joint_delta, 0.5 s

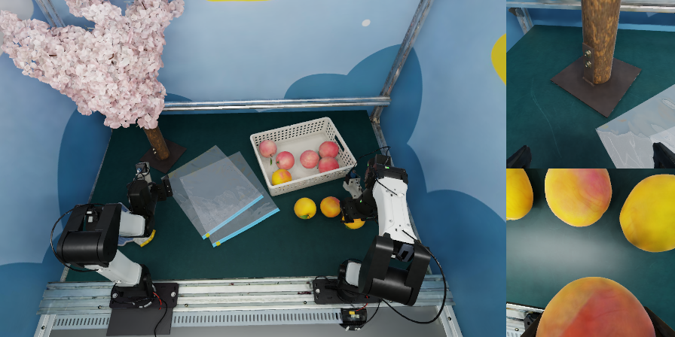R joints -16 71 56 -74 -7 -24, 187 -337 122, 3 11 -99, 14 -99 -10, 67. L joints 0 89 18 49 -7 -2, 374 326 76, 92 12 -38, 13 -99 -1, 91. Camera -194 -35 966, 56 0 -83, -2 -100 -2

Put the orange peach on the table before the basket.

R483523317742482456495
